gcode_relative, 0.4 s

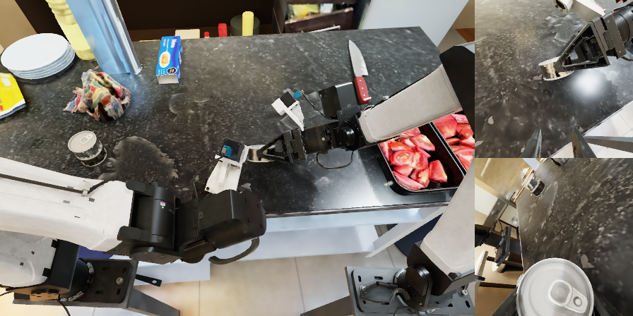R 279 -50 63, -3 93 -37, 66 -26 -71, 64. L 162 9 108, 76 -32 -57, -37 -93 4, 33. Camera -80 -1 562, 56 3 -83, 3 -100 -1

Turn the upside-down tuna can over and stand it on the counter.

T1 G91 G1 X-21.4 Y12.9 Z-11.9 A2.3 B-14.5 C6.8 S23.5
T2 G91 G1 X-0.3 Y0.8 Z-0.1 A-0.1 B0.2 C0.1 S31.3
